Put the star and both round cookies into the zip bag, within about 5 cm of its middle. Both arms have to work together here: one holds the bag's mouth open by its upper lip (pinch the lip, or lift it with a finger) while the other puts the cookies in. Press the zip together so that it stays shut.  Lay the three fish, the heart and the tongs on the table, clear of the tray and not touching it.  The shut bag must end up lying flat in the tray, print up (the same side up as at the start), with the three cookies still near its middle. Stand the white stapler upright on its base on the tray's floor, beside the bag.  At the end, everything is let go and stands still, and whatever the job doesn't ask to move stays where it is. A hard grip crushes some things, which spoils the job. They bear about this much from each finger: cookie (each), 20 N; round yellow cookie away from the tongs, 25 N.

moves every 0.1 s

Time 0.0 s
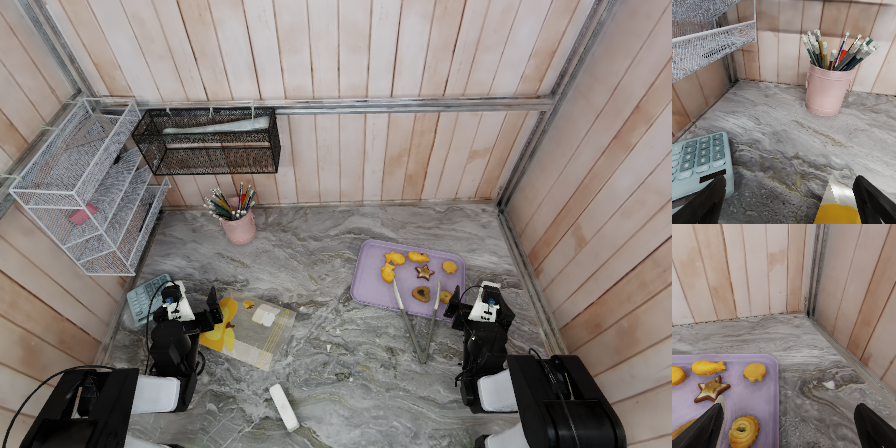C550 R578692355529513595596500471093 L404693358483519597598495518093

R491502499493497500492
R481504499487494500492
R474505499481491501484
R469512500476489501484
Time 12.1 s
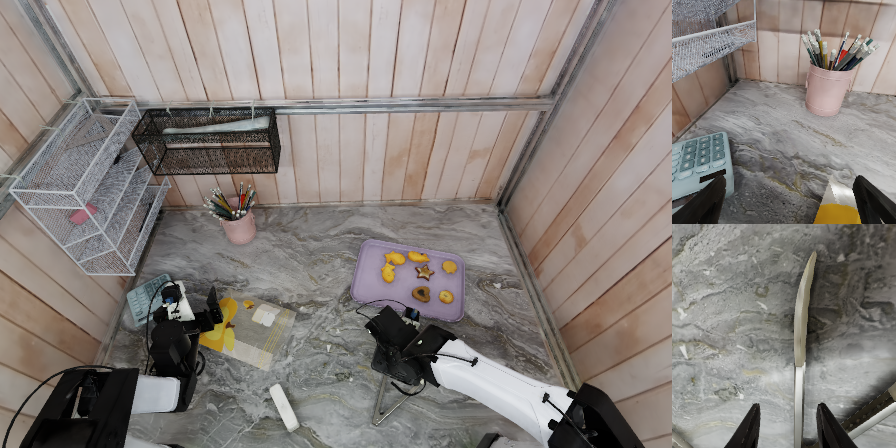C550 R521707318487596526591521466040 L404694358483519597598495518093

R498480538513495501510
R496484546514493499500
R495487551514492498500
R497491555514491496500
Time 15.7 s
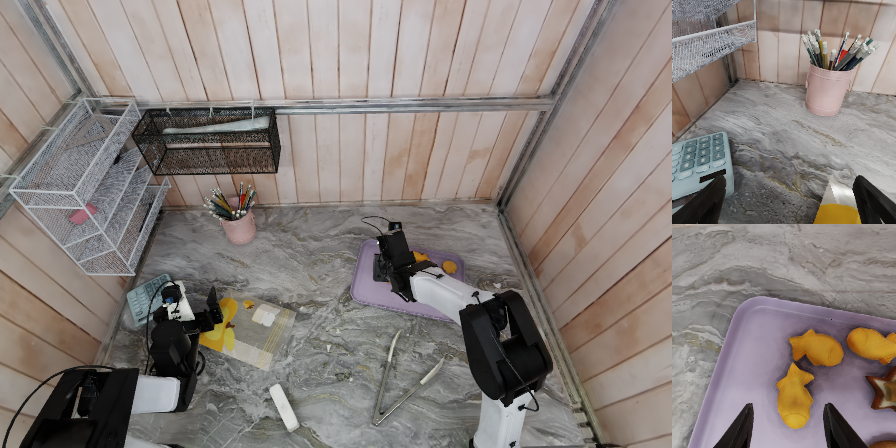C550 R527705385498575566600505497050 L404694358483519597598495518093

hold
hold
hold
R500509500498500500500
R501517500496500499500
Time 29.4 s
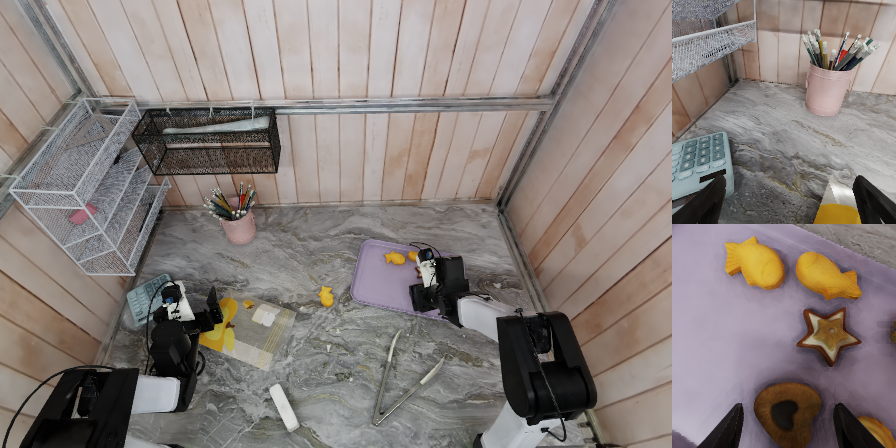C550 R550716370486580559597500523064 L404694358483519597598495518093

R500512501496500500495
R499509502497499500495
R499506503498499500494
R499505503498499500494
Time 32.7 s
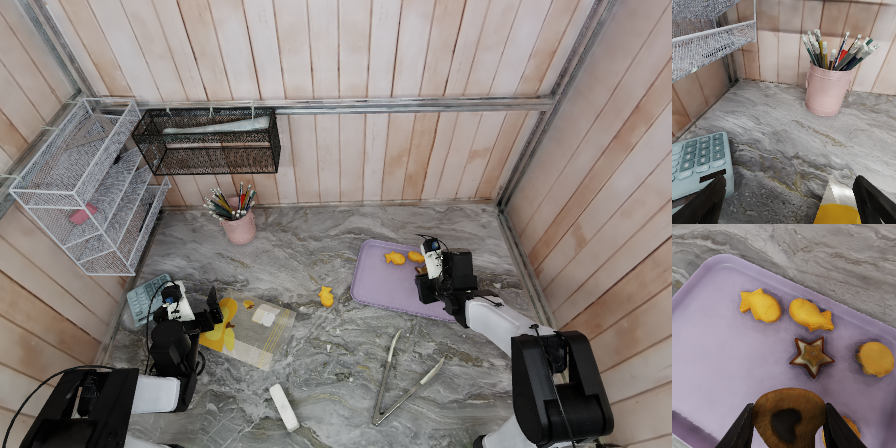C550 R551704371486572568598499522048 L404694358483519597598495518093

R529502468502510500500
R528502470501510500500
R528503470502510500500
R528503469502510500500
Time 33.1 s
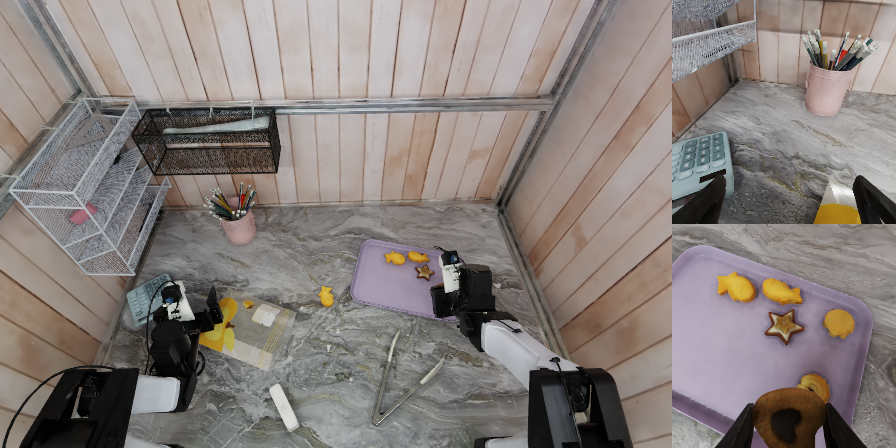C550 R560702362493569572599498512048 L404694358483519597598495518093

R530505467501511500500
R530504466501511500500
R530505466501511500500
R529507465500511500500
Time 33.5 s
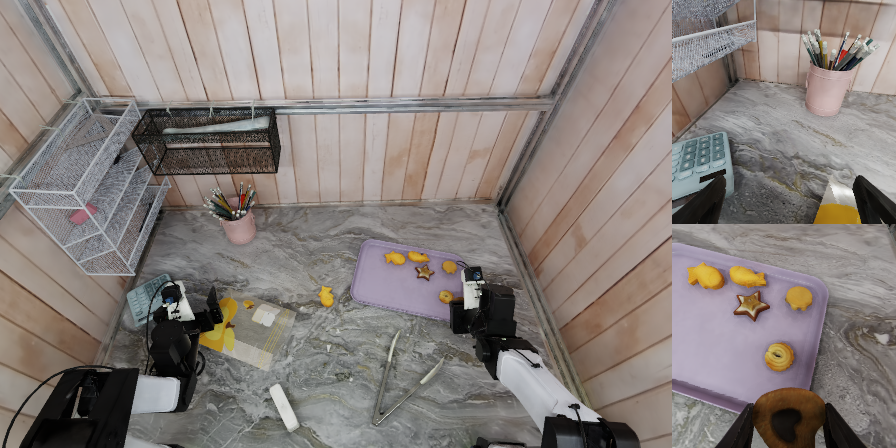C550 R570701352502566575600497500048 L404694358483519597598495518093

R528511464498510501500
R526516462496509501500
R520520466494507502500
R510531470489503503500
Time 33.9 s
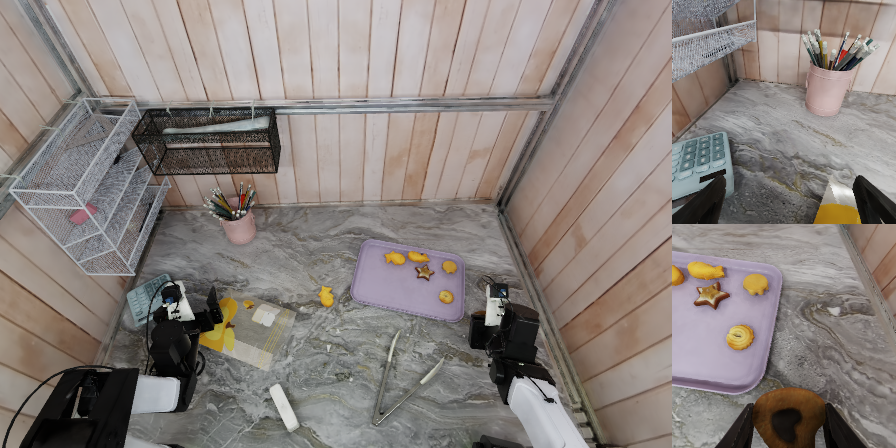C550 R581701343512564576599496487048 L404694358483519597598495518093

R502537476486500504500
R498538478485499504500
R495538480485499505500
R493534483487498505500
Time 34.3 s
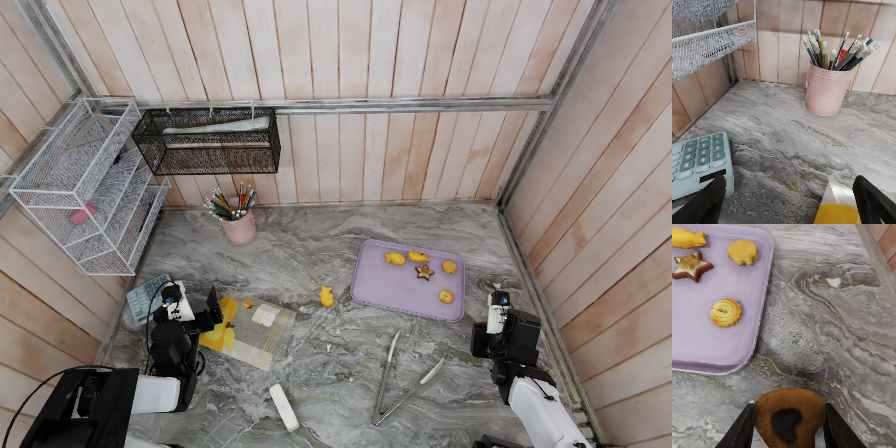C550 R582708339512571569599497486048 L404694358483519597598495518093

R493531486488498504500
R494529486489498504500
R494525487490498503500
R495520489492498503500
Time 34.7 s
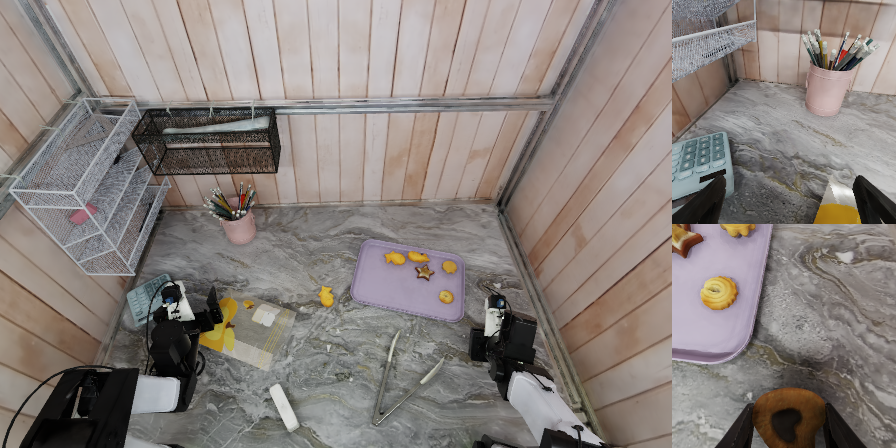C550 R581713338511576564599498486048 L404694358483519597598495518093

R495519489492498503500
R494519489492498503500
R494521488492498503500
R494519488492499503500
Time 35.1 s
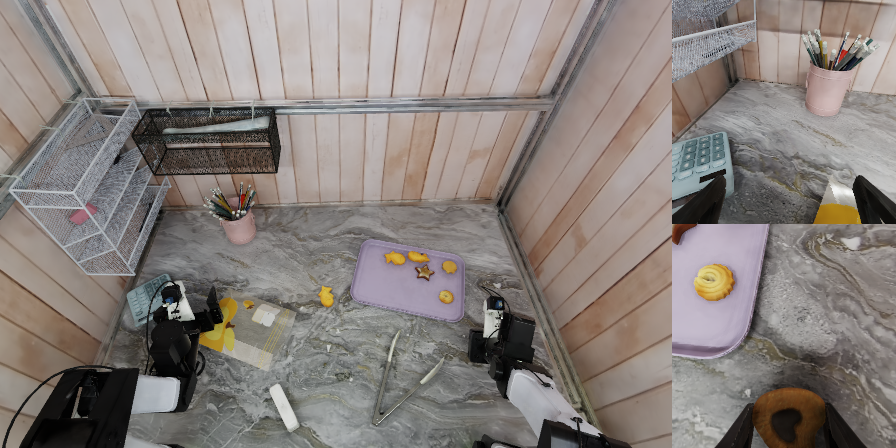C550 R581715337510578562599499486048 L404694358483519597598495518093

R494517489493499503510
R495515490494499503510
R495514490495499502507
R495513490495498502500
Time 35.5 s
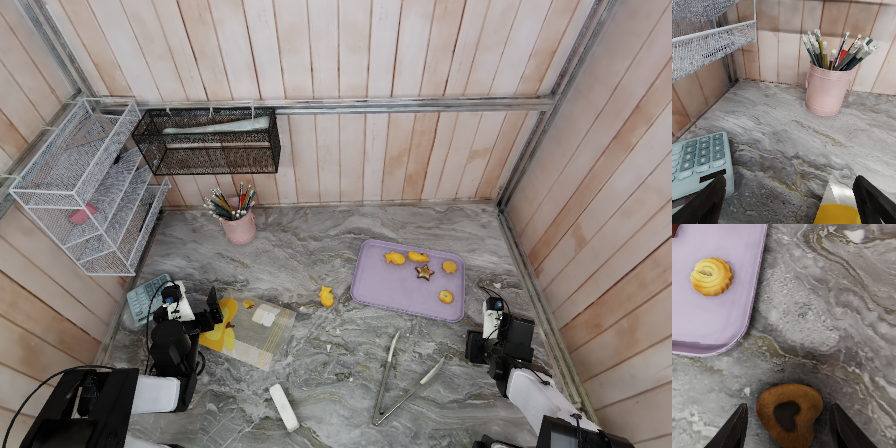C550 R581716336509579561599499486058 L404694358483519597598495518093

R495512491495498502500
R495512491495499502500
R495511492495499502500
R496508493496499502500
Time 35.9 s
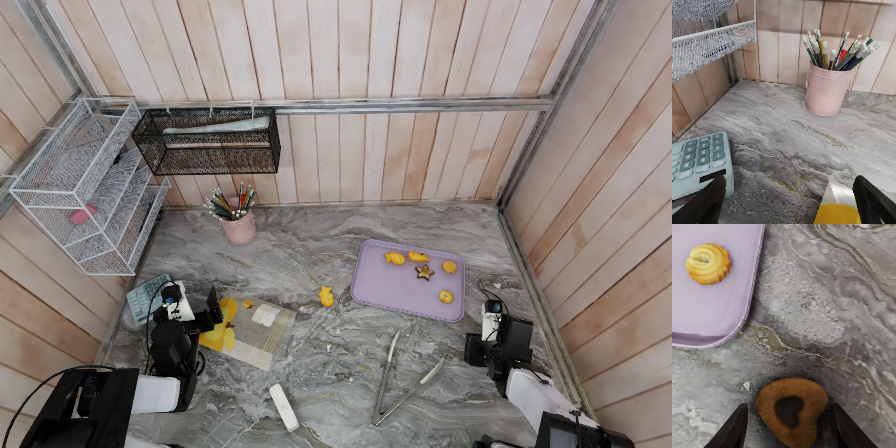C550 R581718335508580559599500486058 L404694358483519597598495518093

R498505496
R499502497
R499502498
hold
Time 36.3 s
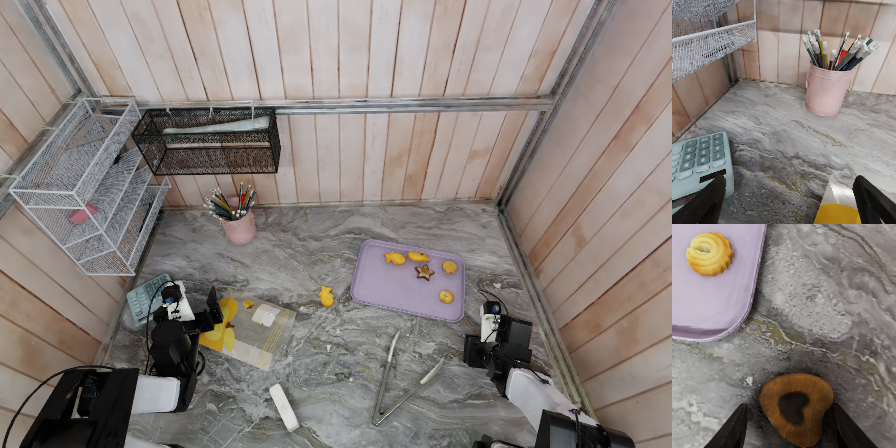C550 R580719334507582557599501487058 L404694358483519597598495518093

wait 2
R501489503505500498500
R502479506509500497500
R499464517515497496500
R496454527518493494500
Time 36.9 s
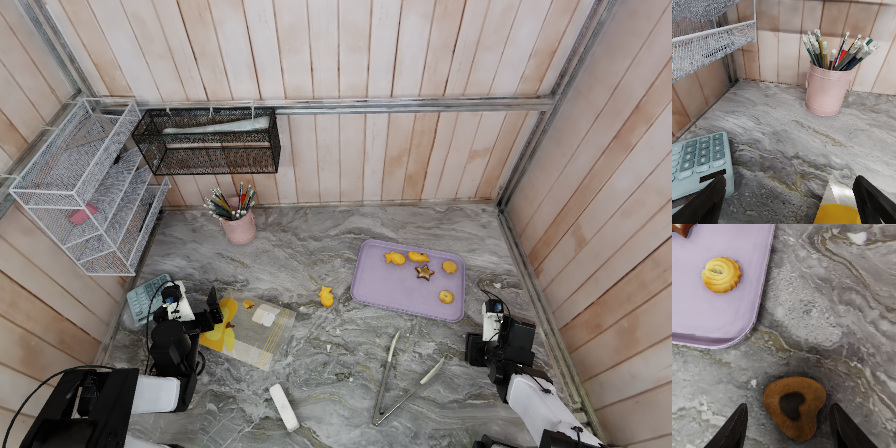C550 R580714336508577563599499488058 L404694358483519597598495518093

R487464535513486495500
R480471544510480496500
R483478539508483497500
R481482539507482497500
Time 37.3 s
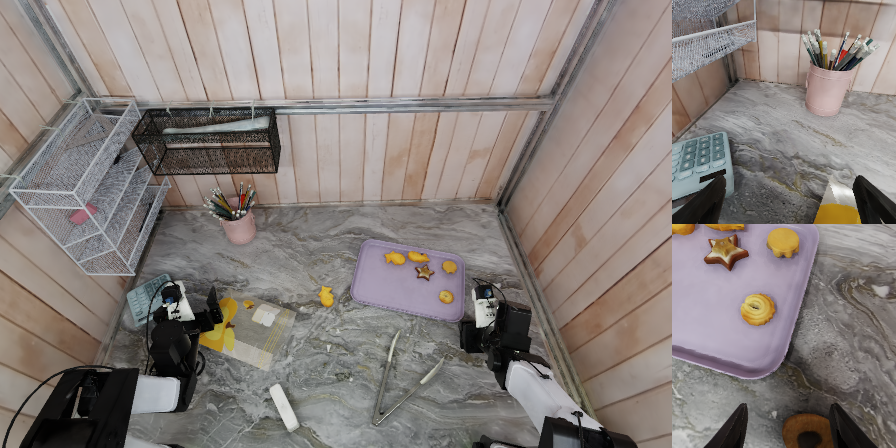C550 R576710343500574567600498502058 L404694358483519597598495518093

R478483541506480496500
R481483537506483497500
R479482540506481497500
R477483540506479497500
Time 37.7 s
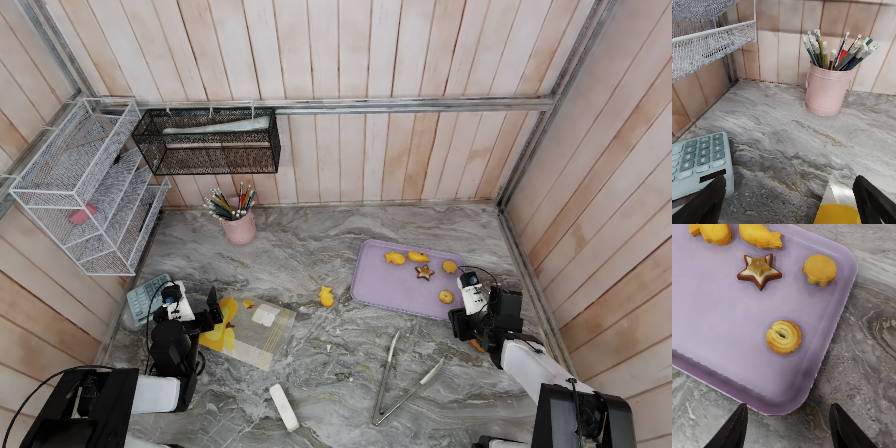C550 R570709353489574566598495521058 L404694358483519597598495518093

R480485535505482497500
R477488535504480498500
R474490534502479498500
R477491530502482498500
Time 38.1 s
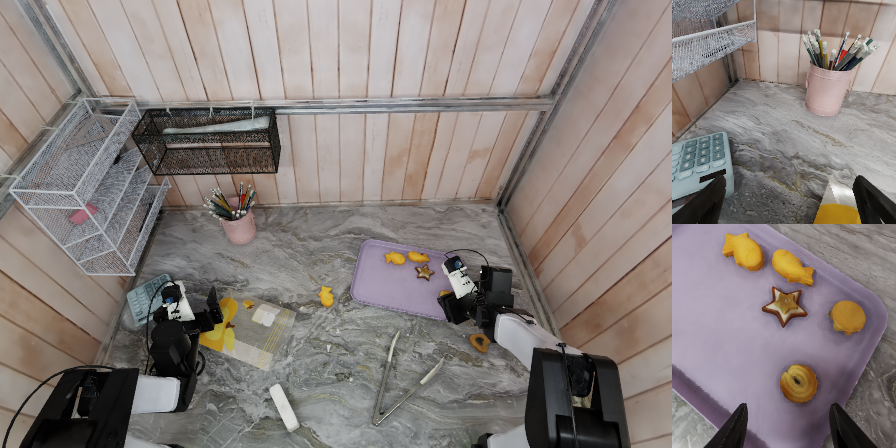C550 R564708363479574564592493539058 L404694358483519597598495518093

R475491530502480498500
R473492530501478498500
R478493527501482499500
R474493528501480499500
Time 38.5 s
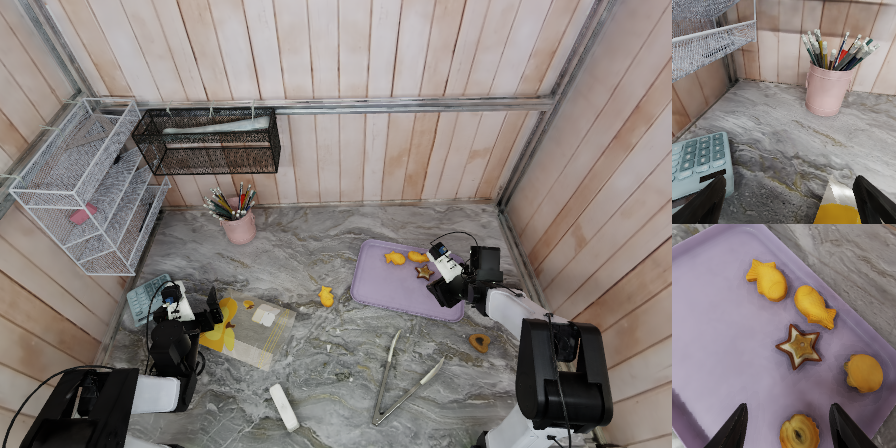C550 R558707372469574559583491555058 L404694358483519597598495518093

R472494527499478498500
R476495524499482499500
R474495526499480499500
R472497524498478499500
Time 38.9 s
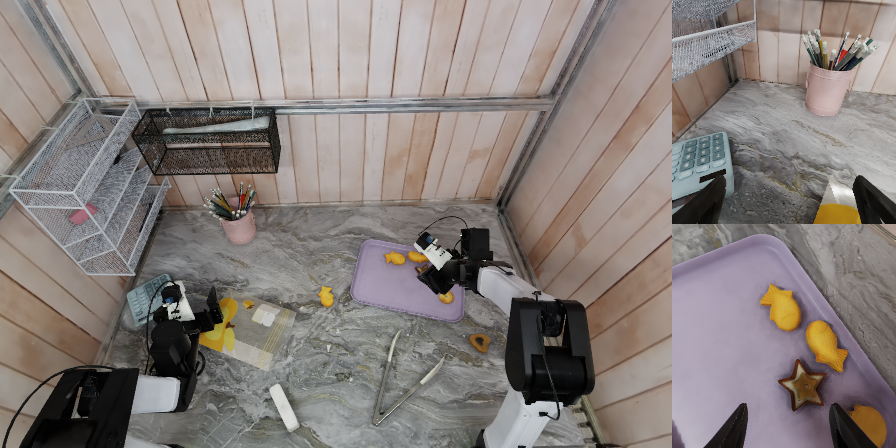C550 R552706381461576552572490569058 L404694358483519597598495518093

R476497521499482499500
R473498521498480499500
R473499518497479499500
R476498519498481499500
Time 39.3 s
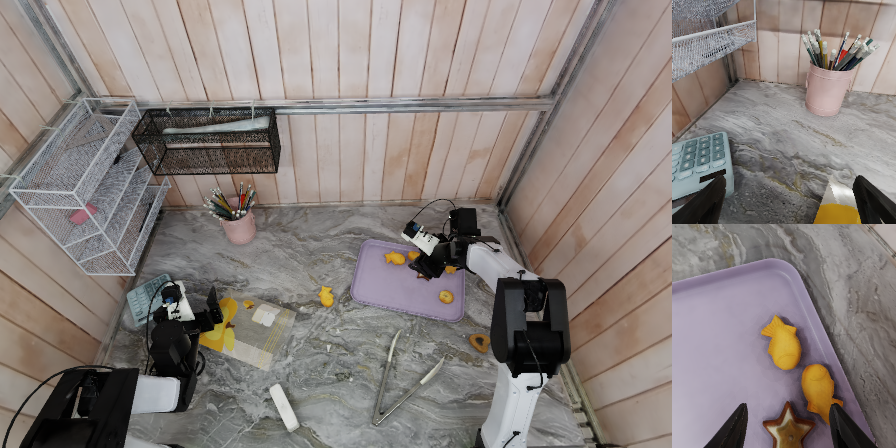C550 R545705391454577544557488581058 L404694358483519597598495518093

R477499514497483499500
R479501508496484500500
R480500510496486500500
R482501507497487500500
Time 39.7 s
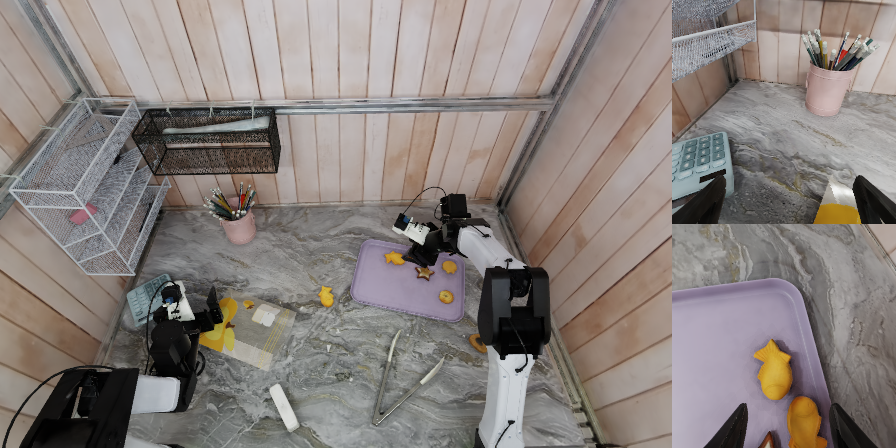C550 R541705397450578537546487588058 L404694358483519597598495518093

R485501500496491501500
R486501499496492501500
R487500501497493501500
R487500504498493501500
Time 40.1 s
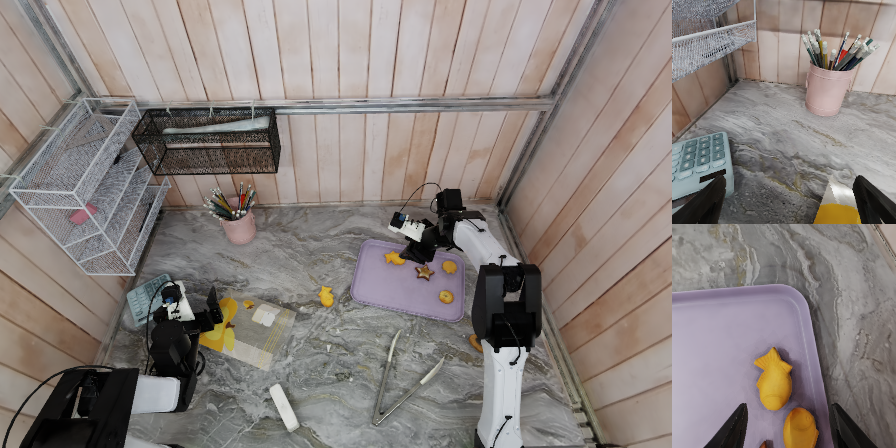C550 R539705399448579532540488591058 L404694358483519597598495518093

R487500504498493501500
R487500503497493501500
R487500502497493501500
R489501499497495502500
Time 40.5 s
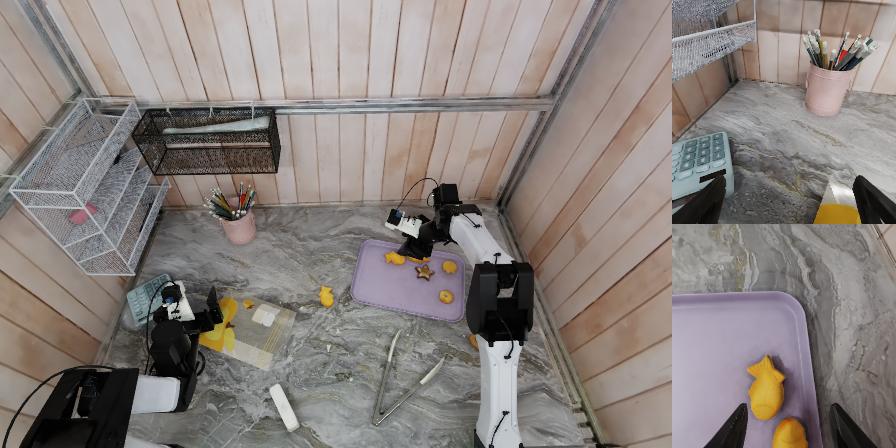C550 R538705401448580530535488593058 L404694358483519597598495518093

R490502496497496502500
R492502496498497502500
R492501497498498502500
R492501498499498502500
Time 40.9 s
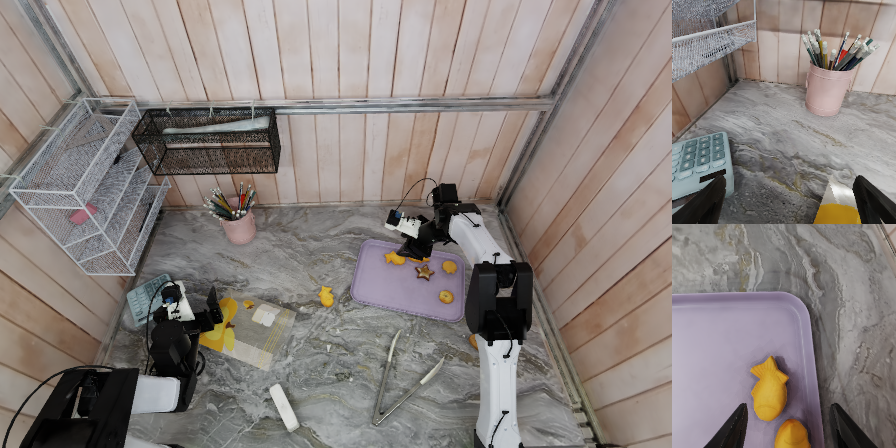C550 R537705401447580528533489594058 L404694358483519597598495518093

R492501498498498502500
R493501499
R495500500
R498499499
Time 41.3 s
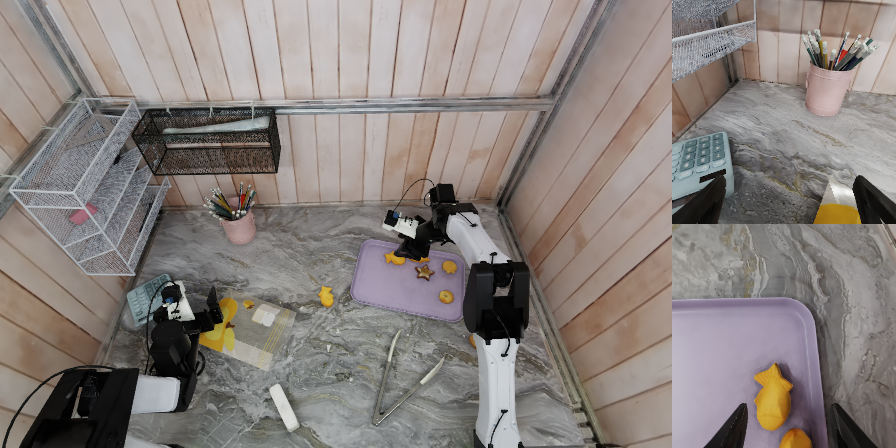C550 R535706400445580526532491594058 L404694358483519597598495518093

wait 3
R501498501
R501498501
R501498501
R501498501
hold
hold
R500507500499503500500
R499515499497505500500
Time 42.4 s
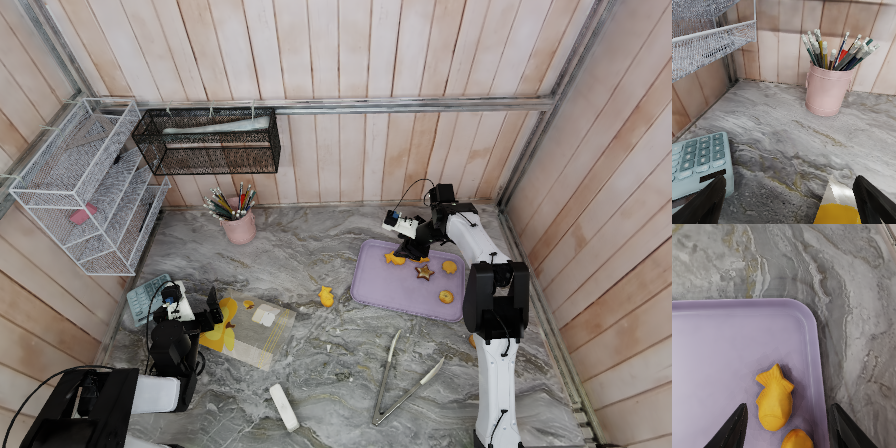C550 R535706400445580526532491594058 L404694358483519597598495518093

R498525498495508500500
R497533497493510501500
R497533497493509500500
R499530498494507499500
